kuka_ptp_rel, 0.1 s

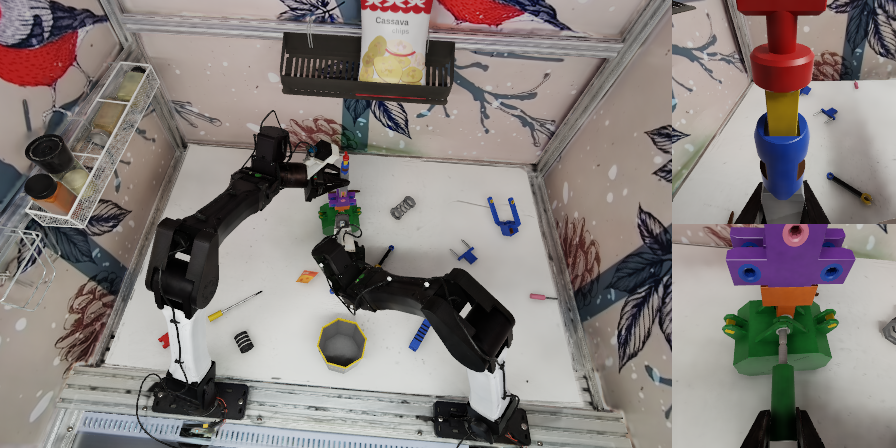R joints 53 116 66 10 39 26, 384 23 81, 85 9 -52, 12 -99 2, 15. L joints -14 115 90 -2 60 31, 466 31 236, 20 -94 -26, -98 -18 -11, 18. Camera -92 14 935, 53 3 -85, 8 -100 1

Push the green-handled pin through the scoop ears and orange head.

R: PTP_REL {A1 0.03, A2 0.12, A3 -0.54, A4 1.23, A5 0.13, A6 -0.24}
R: GRIP(0.0)
L: PTP_REL {A1 -0.11, A2 0.06, A3 0.06, A4 0.21, A5 -0.11, A6 -0.15}
L: GRIP(0.2)
